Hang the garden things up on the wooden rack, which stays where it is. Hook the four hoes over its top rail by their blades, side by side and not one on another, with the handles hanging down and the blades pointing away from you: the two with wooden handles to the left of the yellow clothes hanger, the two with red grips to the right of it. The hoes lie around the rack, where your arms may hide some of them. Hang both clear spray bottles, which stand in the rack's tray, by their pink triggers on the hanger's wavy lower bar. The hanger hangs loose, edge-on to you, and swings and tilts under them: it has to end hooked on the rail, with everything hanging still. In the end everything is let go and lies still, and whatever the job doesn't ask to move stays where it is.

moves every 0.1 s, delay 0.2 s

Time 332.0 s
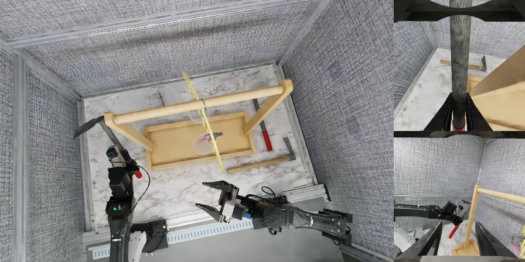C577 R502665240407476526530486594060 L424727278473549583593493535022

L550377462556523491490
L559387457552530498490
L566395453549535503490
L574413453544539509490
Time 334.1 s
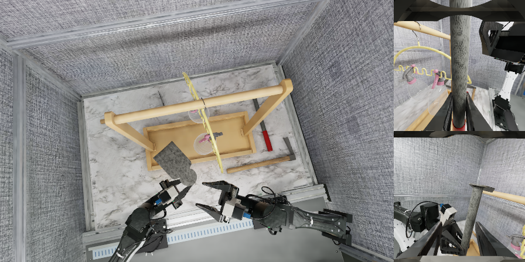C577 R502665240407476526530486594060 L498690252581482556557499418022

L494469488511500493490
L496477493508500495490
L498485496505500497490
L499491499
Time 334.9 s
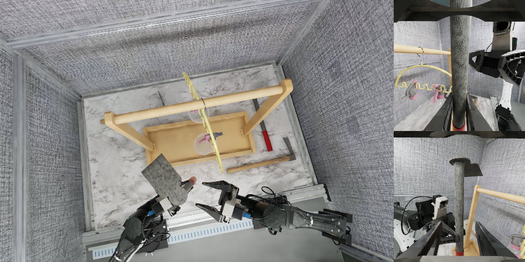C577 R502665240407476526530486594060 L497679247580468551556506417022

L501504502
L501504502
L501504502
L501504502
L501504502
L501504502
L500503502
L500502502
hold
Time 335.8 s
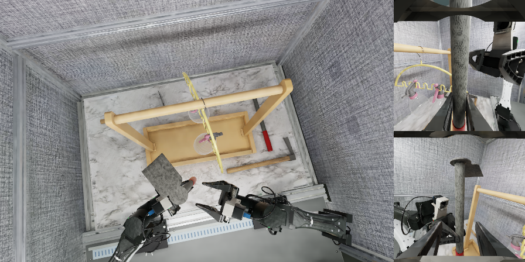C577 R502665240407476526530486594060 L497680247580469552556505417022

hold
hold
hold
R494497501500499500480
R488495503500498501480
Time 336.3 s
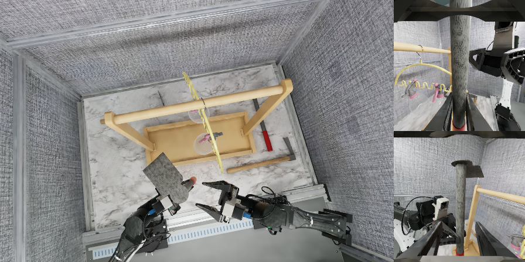C577 R502665240407476526530486594060 L497680247580469552556505417022

R480493507500498502490
R475490509500498502500
R475487508499498503500
R477484506499499504500
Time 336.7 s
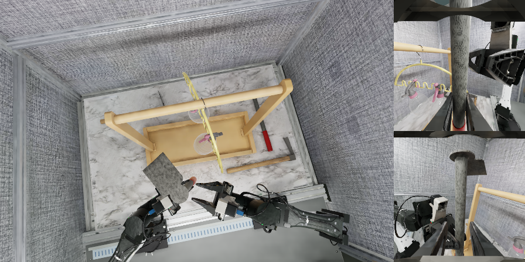C577 R499666242406478526530486594040 L497680247580469552556505417022

R485485503500499505500
R491486502500499504500
R497488500500499504500
R500488500500499504500
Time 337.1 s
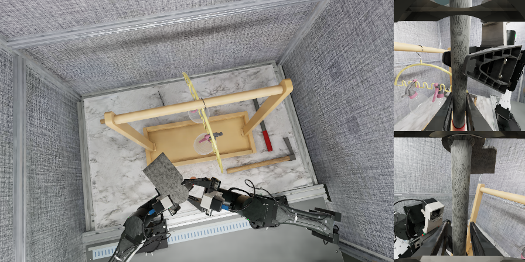C577 R489666245406480526529486595040 L497680247580469552556505417022

R501490499500499504500
R501491499500499504500
R501491499500499504500
R501491499500499503500
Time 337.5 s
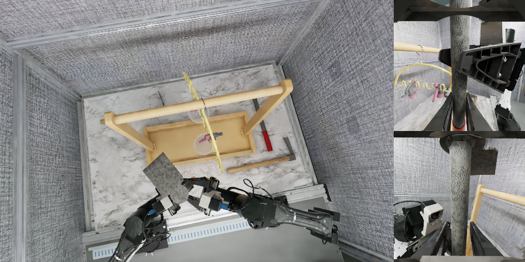C577 R489665245406479526529486595040 L497680247580469552556505417022

R501493499
R500495499
R500498500
hold
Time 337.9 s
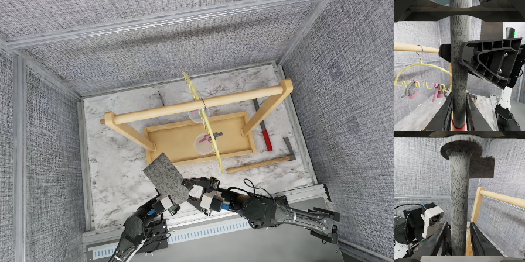C577 R489663245406477525529486595040 L497680247580469552556505417022

R500500500499500500460
R500500500499501500460
R500500500500501500480
R500500500500501500479
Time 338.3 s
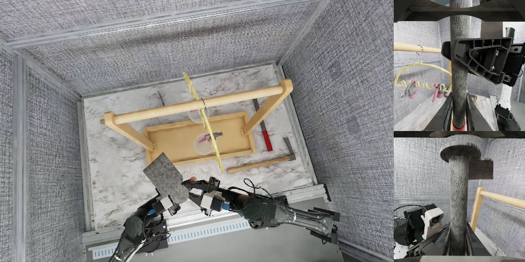C577 R489662245406476525529487595021 L497680247580469552556505417022

R500500500500500500479
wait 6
R505489499501500504490 L503511503496500503527
R509478498502500508490 L505522506492501505527
R511474497503500509490 L503533503488503507523
R515466496504500512490 L502548501483505510500
R518461495504500514490 L492555497481504510500
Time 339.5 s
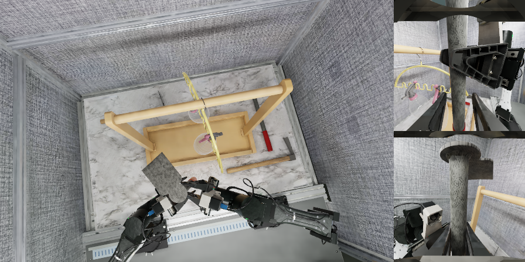C577 R488664245406478525528487595022 L497679247580468551556506417047

R520458494505500515490 L483562496479502510500
R525447490510499519490 L468567519474489513500
R531436487515498522490 L457570541470477516500
R540423482522497526490 L449576555465470518500
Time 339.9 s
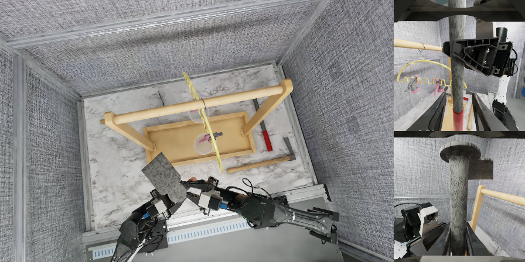C577 R488664245406478525528487595022 L491684244580471553556505417047

R547415477527496528490 L445581559461467520500
R560405471535497532490 L440580551460467520500
R571398464541498536490 L437580544459467520500
R581397460547502538490 L433581532458469519500
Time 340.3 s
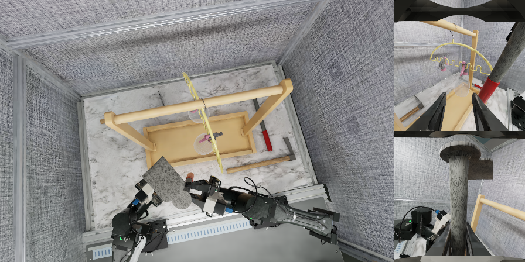C577 R489658244407470520527480594022 L476693256564488576576498435047

R588399457550505539490 L431581523458470518500
R589411461550511537490 L428580513457472517500
R587423464548516535490 L429577505457474517500
R580443483537524529490 L430573501457479516500
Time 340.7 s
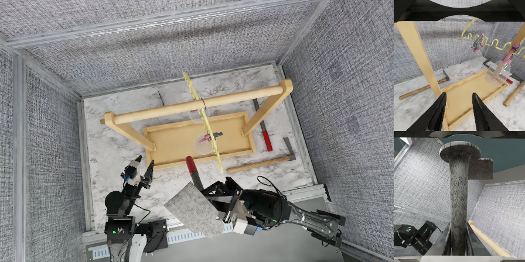C577 R504636238418443501534454582022 L452708271529524592596496471047

R572458501526530524490 L433571499458483514500
R556481527510530515490 L444569508461493514500
R539502547496528508490 L457568518462503513500
R519521562486523503490 L475569530466517514500
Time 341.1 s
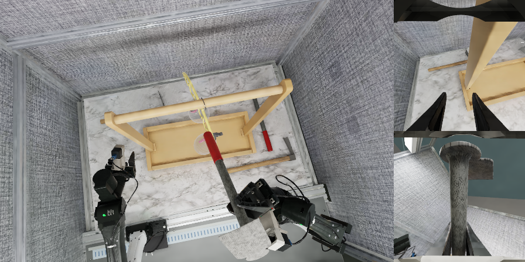C577 R522621238432426496559443556022 L428722278501555584600504496047

R503532569481518501490 L487568537470528515500
R500536569479513501490 L497568538474537518500
R503536566479510502490 L503567539478543520500
R509536561479508505490 L508566539482546521500
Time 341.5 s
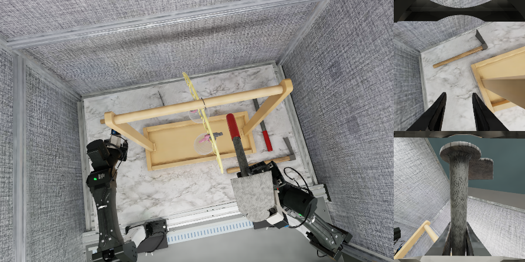C577 R526628257434428521571448547022 L417737295499574567597518482047

R513534557480507507490 L511566539484547522500
R514536555477504509490 L515566540487547522500
R514537555475502510490 L516567540489547523500
R514535548475500513490 L516566534490542522500
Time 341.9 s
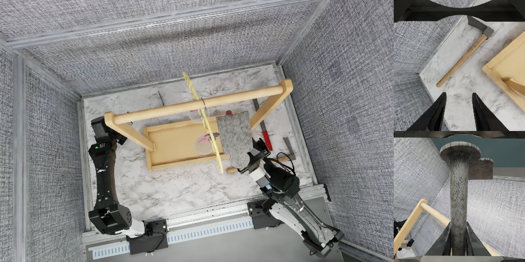C577 R523643278434438543574457553022 L414751312504581559579534449047

R512532541475498515490 L516565529491539521500
R510521527481497514490 L517558518490531517500
R509511517487498513490 L516552509490525514500
R510499506495499510490 L513543495488516508500
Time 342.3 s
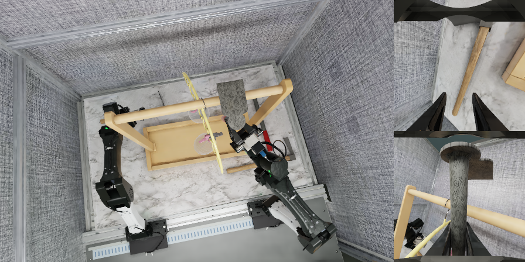C577 R524661299437454563576482562022 L417768333507583556538549422047

R510492499500501508490 L511537486487510502500
R511488496504501506490 L508532481486505499500
R510487495505502505490 L506530479486503498500
R510487494505502504490 L506531477485502497500
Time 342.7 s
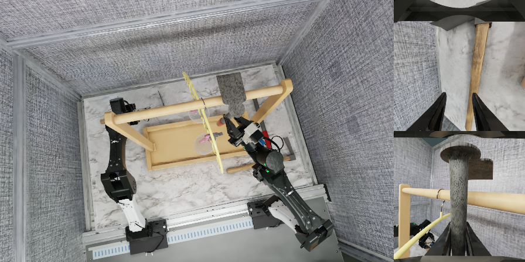C577 R524666303438459567575494566022 L420773339507583556520554418047

R509486493506502504490 L507532476485502497500
R509486493506502504490 L507533476485502497500
R509486493506502504490 L507533476485502497500
R509485493506502504490 L507531476485502497500
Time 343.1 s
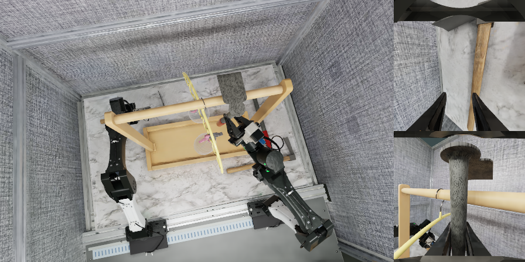C577 R524666304438459567575494566022 L420772340507582556519554418047

R509485493506502504490 L506524478487501497500
R508485493505501504490 L505515482490501497500
R506488493504501503490 L504507487494501498500
R504492495 L503504492496501499500
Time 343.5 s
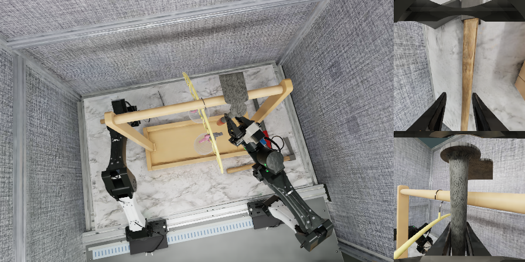C577 R525666304440456567576494564022 L421779336509587549519547414047

R502496496 L502502496
L501501498
R498503501
R497504502
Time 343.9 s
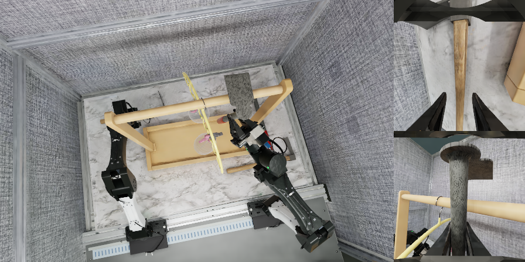C577 R527662302442452566577494564022 L422781334510589544519542411047

R497504502
R497504502
R498504502
R498504502
R498503502 L500499501
R498504502
R499503502
R499503502
R499502502
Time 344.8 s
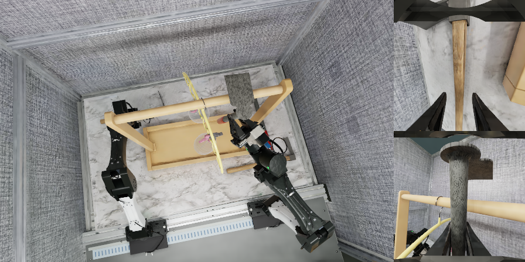C577 R527662302442452566577494563022 L422781333510589544519542411047

hold
hold
hold
hold
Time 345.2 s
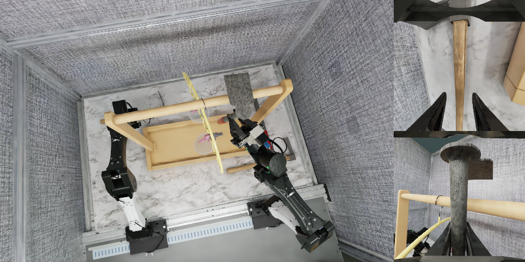C577 R527663302442453566577494563022 L422781334510589544519542411047

hold
R495511505498498497490 L501504507502499500487
R491521510496498495490 L502509513503499500487
R488527512495497494490 L502515515503499500492
R488530514495497493490 L502521515
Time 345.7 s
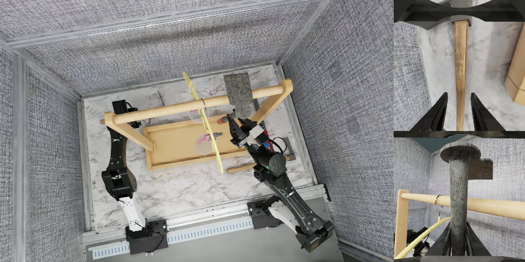C577 R526663303442453567577494563022 L422780334510589545518543412042

R491524510496498495490 L500517512
R495515507499499497490 L499510511501498500500
R498508502 L499504509
R499504501 L499503509
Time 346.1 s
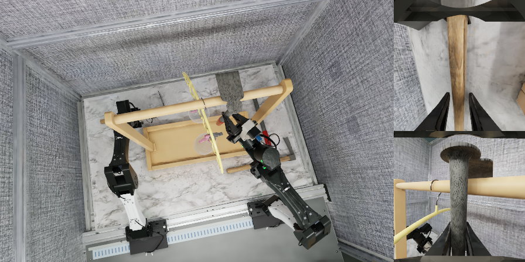C577 R523672307439461569576495565022 L423788337511589545517543411035

R500503500 L499504506
R500501500503499501490 L499506506500498500500
R501500499503499500490 L498504504
R501498499 L498502502499498499500
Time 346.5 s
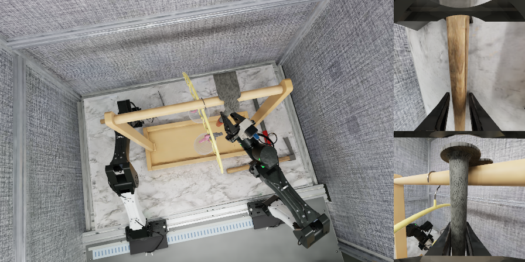C577 R522675308438463570576495565022 L423790338511588545517543412035

R501499499 L498502500
R501498498 L498502500
R500498498 L498502500
R500498498 L498502500
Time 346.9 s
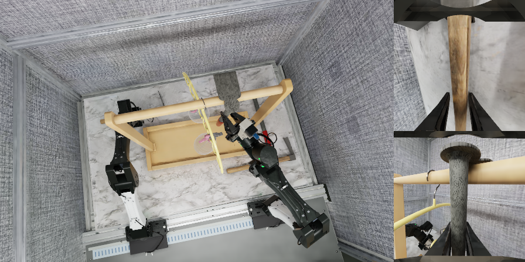C577 R522675309438463569576495565022 L423790339511588546517544412035

R500498498 L498502499
R500498498 L499502499
L499502499
L500502499
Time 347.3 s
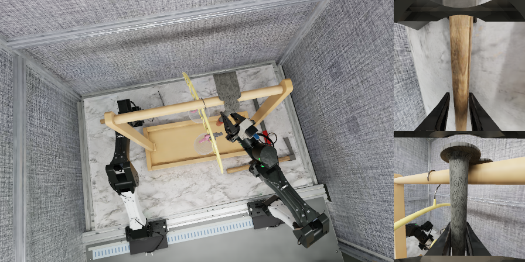C577 R522675308438462569576494565022 L423790339511588546518543412035

L500502499
L500502499
L500502499
L500502499
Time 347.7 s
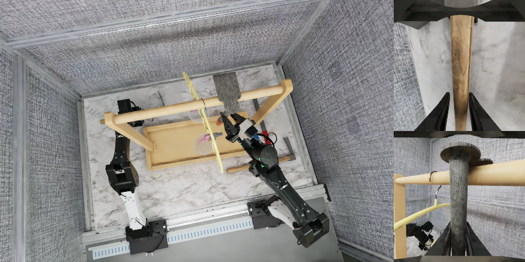C577 R522675308437461568575493566022 L423790339511588545519543412035

L500502499
L500502499
hold
L500502499
L500502499
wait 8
R497514505495500497527 L500501499500500501465
R494528510490500495527 L500501499500500501465
R493534511489500494522 L499500500500500501476
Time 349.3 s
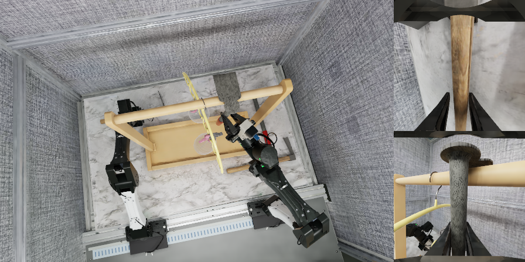C577 R522675308438461568575493565023 L423790339511589545519543412030

R491542514485500492500 L499500500500500501476
R493542511486499492500 L499500500500500501476
R496542508486499492500
R500546504485499492500 L499483503503500501490
